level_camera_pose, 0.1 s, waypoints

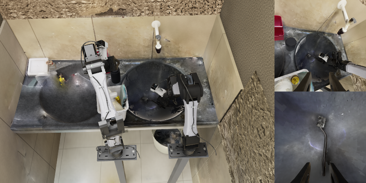R 139 1368 811, -44 86 26, 54 2 84, 34. L -110 929 758, 44 61 66, 86 -49 -12, 33. Camera 1290, 0 84 54, 100 0 0
R535842453456586526554502584034 L472732440544561566586451488033

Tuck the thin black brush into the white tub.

R536844454458586529557500582034 L471730442541563566587451493034
